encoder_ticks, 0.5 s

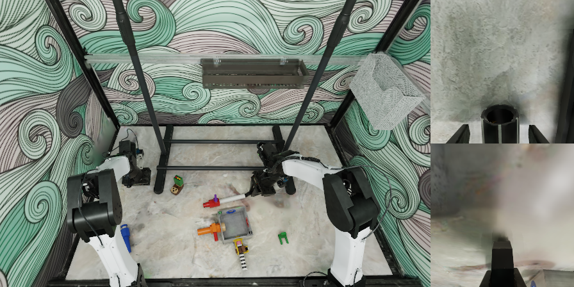R joints 24 118 79 -46 -22 99, 344 -94 33, -5 38 -92, -97 -24 -5, 14. L joints 12 114 72 -35 2 8, 404 378 22, 25 1 -97, 5 -100 0, 52. Camera -52 74 844, 63 -1 -78, -1 -100 1
2316,3394,2946,1522,1800,3171,14,2181,3343,2870,1653,2067,2140,52

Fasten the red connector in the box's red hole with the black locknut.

2313,3391,2943,1520,1803,3211,0,2179,3343,2869,1655,2068,2125,12
